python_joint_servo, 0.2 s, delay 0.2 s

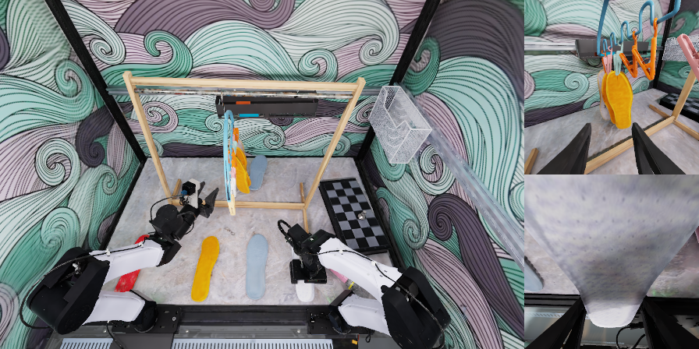R joints 36 70 36 -59 -4 35, 114 -203 50, -9 3 -100, 2 -100 -3, 63. L joints -25 79 25 56 0 2, 362 126 240, 90 -44 5, -44 -90 -4, 52. Camera -126 -64 877, 65 1 -76, 1 -100 -1
right.servo_j([0.626, 1.217, 0.628, -1.038, -0.076, 0.610])
right.gripper.move(0.063)
left.servo_j([-0.445, 1.375, 0.438, 0.981, 0.003, 0.037])
left.gripper.move(0.052)

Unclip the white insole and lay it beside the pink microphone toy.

right.servo_j([0.620, 1.287, 0.538, -0.958, -0.085, 0.608])
right.gripper.move(0.058)
left.servo_j([-0.446, 1.387, 0.423, 1.012, -0.026, 0.010])
left.gripper.move(0.053)
